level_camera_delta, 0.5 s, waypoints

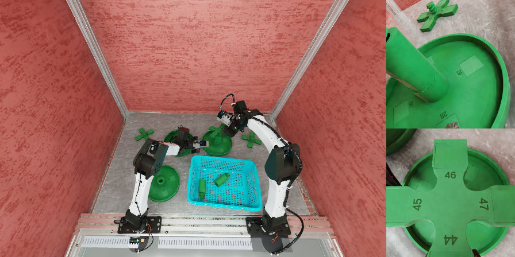R 193 725 561, -37 89 28, 65 4 76, 32. L 86 825 534, 91 37 19, 1 44 -90, 1. Camera 878, 0 77 63, 100 0 0

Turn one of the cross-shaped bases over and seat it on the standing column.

R502494499503500501468 L497531490494502502500
